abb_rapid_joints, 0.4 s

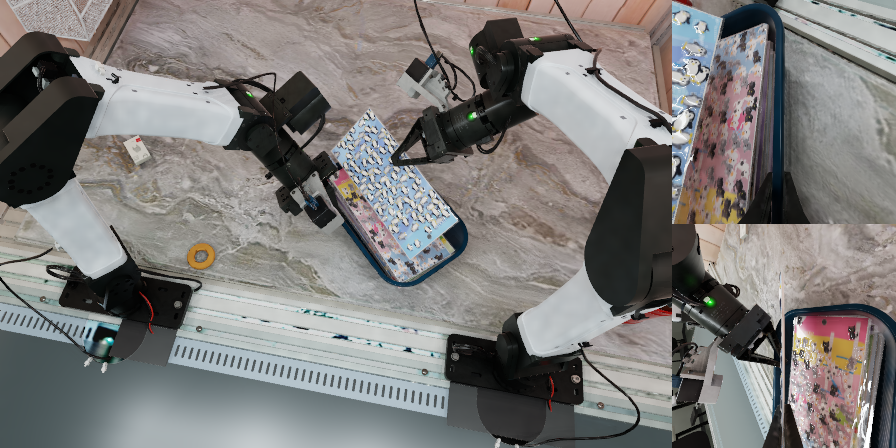R joints 20 93 70 -61 -49 -15, 241 -85 152, -19 73 -66, 52 -49 -70, 1. L joints -42 96 53 -26 41 94, 176 -5 61, -25 -66 -71, -65 66 -38, 7. Camera -145 -60 725, 42 8 -91, 18 -98 0
T_ROB_R: MoveAbsJ [19.6,92.8,69.7,-61.2,-48.6,-14.8], vmax, fine, tool0;
T_ROB_R: g_MoveTo 0.9;
T_ROB_L: MoveAbsJ [-42.3,96.3,52.7,-25.8,41.1,93.9], vmax, fine, tool0;
T_ROB_L: g_MoveTo 7.5;

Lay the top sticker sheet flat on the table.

T_ROB_R: MoveAbsJ [15.2,97.8,77.0,-73.4,-50.8,-22.8], vmax, fine, tool0;
T_ROB_R: g_MoveTo 0.0;
T_ROB_L: MoveAbsJ [-41.8,96.4,52.4,-25.3,38.6,92.4], vmax, fine, tool0;
T_ROB_L: g_MoveTo 0.0;
